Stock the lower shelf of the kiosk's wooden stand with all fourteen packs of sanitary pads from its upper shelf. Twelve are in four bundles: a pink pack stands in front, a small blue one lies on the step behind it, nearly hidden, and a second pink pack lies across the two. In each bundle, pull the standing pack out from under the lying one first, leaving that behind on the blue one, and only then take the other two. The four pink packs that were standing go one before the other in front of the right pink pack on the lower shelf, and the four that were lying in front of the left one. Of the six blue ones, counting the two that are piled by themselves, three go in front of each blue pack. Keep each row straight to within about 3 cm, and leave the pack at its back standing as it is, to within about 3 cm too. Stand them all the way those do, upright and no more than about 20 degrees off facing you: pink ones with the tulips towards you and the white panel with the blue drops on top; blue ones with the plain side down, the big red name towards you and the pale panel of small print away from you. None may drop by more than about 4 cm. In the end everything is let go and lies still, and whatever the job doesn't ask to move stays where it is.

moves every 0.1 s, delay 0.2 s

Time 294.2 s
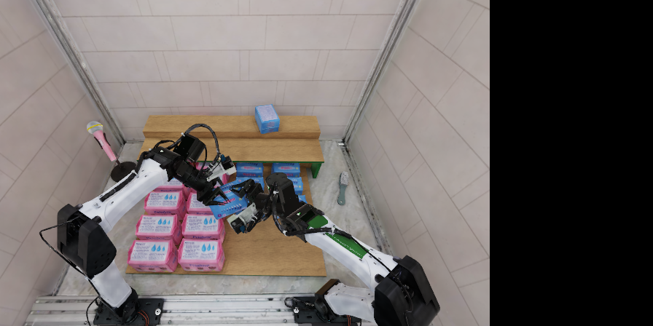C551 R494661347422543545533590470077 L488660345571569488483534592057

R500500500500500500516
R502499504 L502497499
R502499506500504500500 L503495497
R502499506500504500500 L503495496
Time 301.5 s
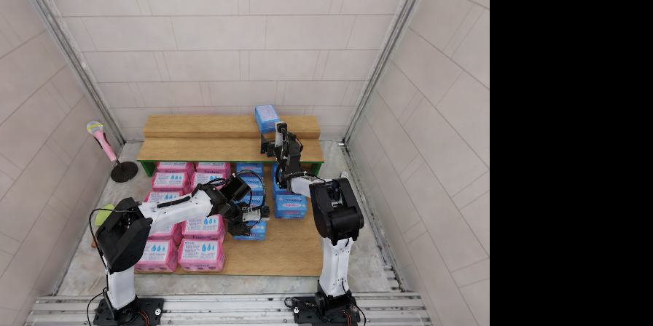C551 R529662422477502597403499477093 L507698336546589499505499600057

R495501520 L501497499500500499516
R493506528 L501495499
R493510531496500499500 L501487500
R494513528495500499500 L500480499
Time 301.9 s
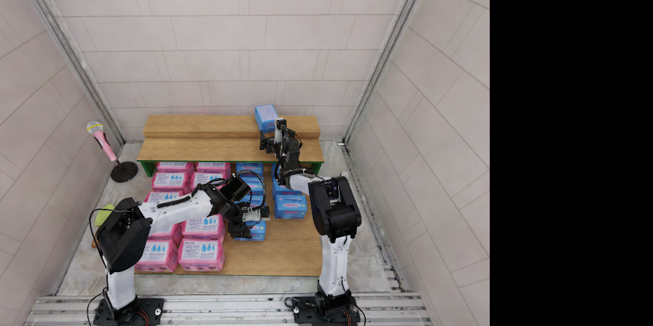C551 R528659426477499597403499477093 L507698336547588498505499600073

R496514521494500499500 L500478499
R498514515495500499500 L497478497
R499514510495500499500 L496481496
R500513507495500499500 L496484495
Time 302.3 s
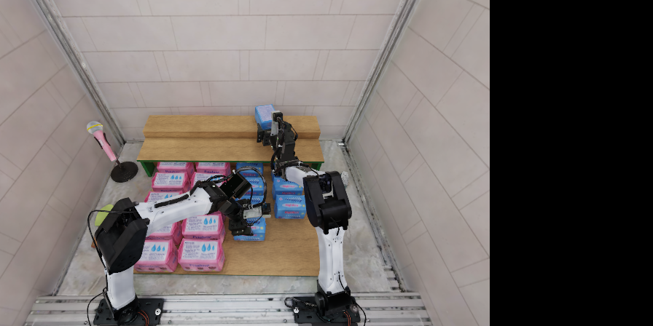C551 R526658435477498597403499477093 L508693337548588499505498600073

R500512506495500499500 L496487496
R500511506496500499500 L496488496
R501511505496500499500 L496490496
R501512504496500499500 L496489496
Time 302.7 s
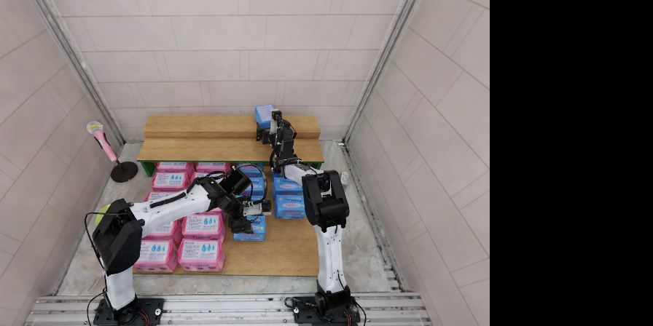C551 R525659437477500597403498477093 L508689337548588499505498600073

R501512503496500499500 L497488496
R501511502496500499500 L497489497
R501511502497500499500 L498491497
R501511501497500499500 L497494497
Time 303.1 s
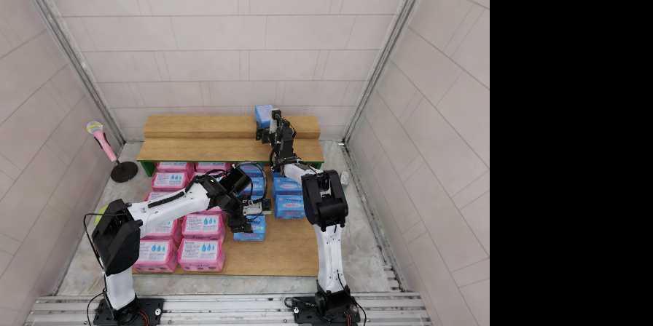C551 R525659438477500597403498477093 L508687337547588499505499600073

R501510501497500499500 L498495497
R501509501497500499500 L498496497
R501506501 L498495498
R501503501 L498496498
